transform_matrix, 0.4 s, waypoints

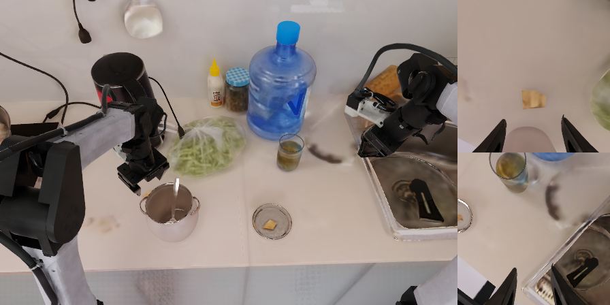R 355 -293 173, 25 22 -94, 67 -74 0, 37. L 350 238 60, 5 6 -100, 71 -70 -1, 61. Camera -103 43 725, 64 -2 -77, -3 -100 0
right matrix: 0.701 0.667 0.252 0.355 0.629 -0.745 0.225 -0.293 0.338 0.001 -0.941 0.173; gripper: 0.037
left matrix: 0.699 0.713 0.051 0.350 0.711 -0.701 0.061 0.238 0.079 -0.006 -0.997 0.060; gripper: 0.061

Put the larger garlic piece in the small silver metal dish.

right matrix: 0.701 0.667 0.252 0.355 0.628 -0.745 0.225 -0.293 0.338 0.001 -0.941 0.173
left matrix: 0.699 0.713 0.050 0.353 0.711 -0.701 0.061 0.239 0.078 -0.007 -0.997 0.010; gripper: 0.062
